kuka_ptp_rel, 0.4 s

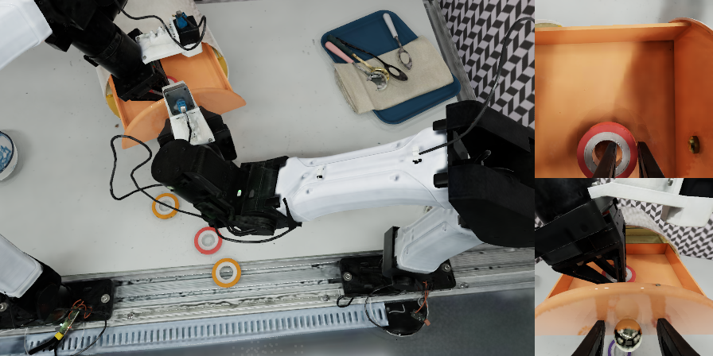R joints 75 87 48 13 53 20, 235 38 211, 91 31 -26, 32 -95 1, 50. L joints -31 99 96 -71 15 39, 298 73 207, 8 -37 -93, -96 -29 4, 18. Camera -109 -67 713, 42 -3 -91, -9 -100 -1

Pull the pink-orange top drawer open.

L: PTP_REL {A1 0.04, A2 -0.04, A3 -0.10, A4 0.14, A5 0.04, A6 0.01}
L: GRIP(14.7)
